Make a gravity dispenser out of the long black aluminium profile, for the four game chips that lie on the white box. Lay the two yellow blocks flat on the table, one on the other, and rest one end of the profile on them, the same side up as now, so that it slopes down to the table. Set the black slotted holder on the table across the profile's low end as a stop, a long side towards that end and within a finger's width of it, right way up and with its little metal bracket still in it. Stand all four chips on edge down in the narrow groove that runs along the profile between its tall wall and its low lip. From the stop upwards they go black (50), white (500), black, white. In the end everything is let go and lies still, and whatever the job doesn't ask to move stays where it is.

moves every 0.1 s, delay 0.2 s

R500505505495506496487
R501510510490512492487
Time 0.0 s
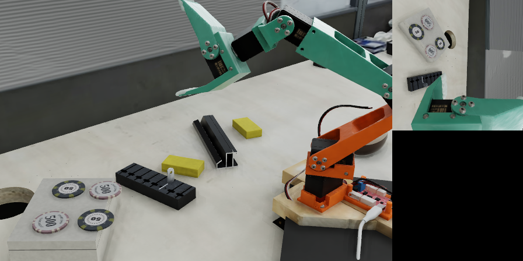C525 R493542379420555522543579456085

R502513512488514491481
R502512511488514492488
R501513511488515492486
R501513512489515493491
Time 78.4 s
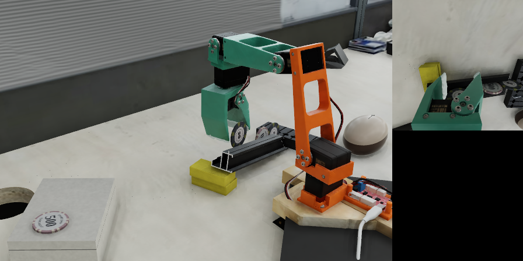C525 R510574408502600501439501421037

R502498502
R501498502
R501498501
hold
hold
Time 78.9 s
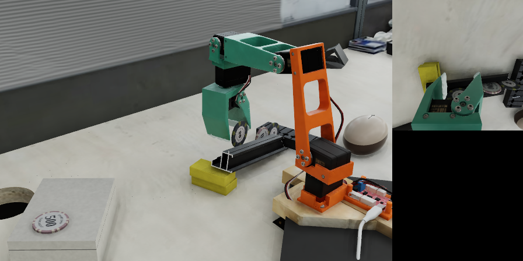C525 R510574408502600501439502421037

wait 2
R501500498501500501490
R502501497502500501490
R501504497
R499506497
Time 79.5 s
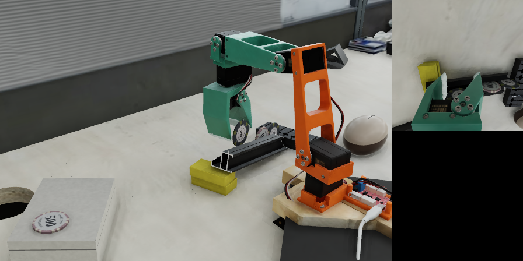C525 R511573408501600501439502421037

R499506497499500500490
R498506498
R498508499
R499506498
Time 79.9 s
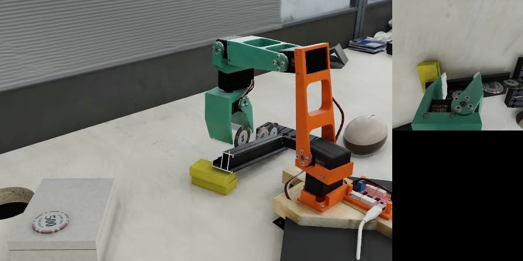C525 R511575407501600501439502421037

R499503498
R499502499
R499501499
R498501499
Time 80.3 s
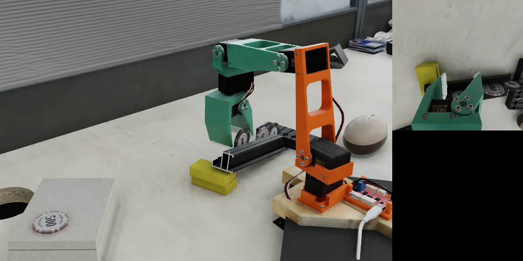C525 R511576407501600502439502421037

R498502499
R499501499
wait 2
R500500499500501500514
R500500499500500500508
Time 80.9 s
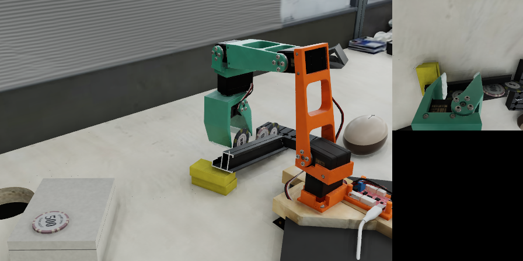C525 R511576407501600502439502421037

R500500500500500500506
hold
hold
hold
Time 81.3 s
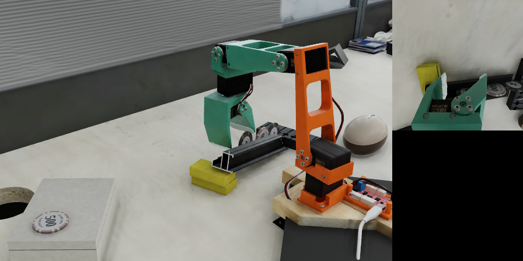C525 R511576407501600501439502421045

R499491502503500502500
R498482503505500503500
R495479505510499507500
R493477507515499510500
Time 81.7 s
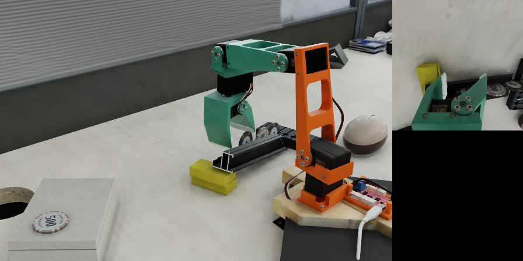C525 R511575407500600503439502421045

R489481496513494510500
R484486487512489509500
R484490483509488509500
R484490483509489510500
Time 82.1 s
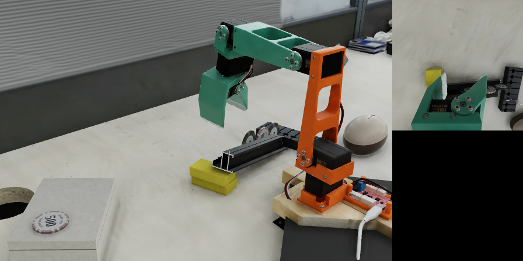C525 R506567407486597521444510418045

R483491482508489511500
R483493482507489511500
R484494482506488511500
R484494482505488511500
